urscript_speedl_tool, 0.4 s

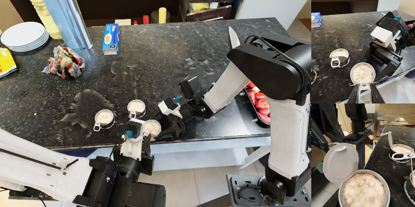R -11 526 254, -89 17 -43, -43 4 90, 63. L -34 461 197, 29 36 89, 95 -4 -30, 21. Camera 562, -1 83 56, 100 1 0

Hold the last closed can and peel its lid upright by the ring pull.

speedl(in_tool([-0.005, -0.011, 0.006, 0.03, -0.02, 0.01]), a=5) # right
rq_move(193) # right
speedl(in_tool([-0.096, -0.005, -0.004, -0.10, 0.07, 0.01]), a=5) # left
rq_move(255) # left
